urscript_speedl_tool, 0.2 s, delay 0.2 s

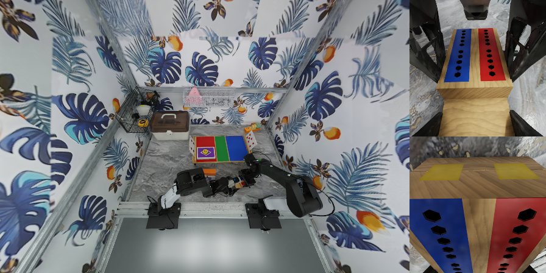R 269 859 289, -26 96 -9, 29 -1 -96, 64. L 228 881 275, 86 43 27, 30 0 -95, 64. Camera 899, 1 78 63, 100 -1 0

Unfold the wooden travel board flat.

speedl(in_tool([0.028, 0.005, -0.090, 0.02, -0.12, -0.07]), a=5) # right
rq_move(89) # right
speedl(in_tool([0.001, 0.002, 0.001, 0.00, 0.00, 0.00]), a=5) # left
rq_move(191) # left
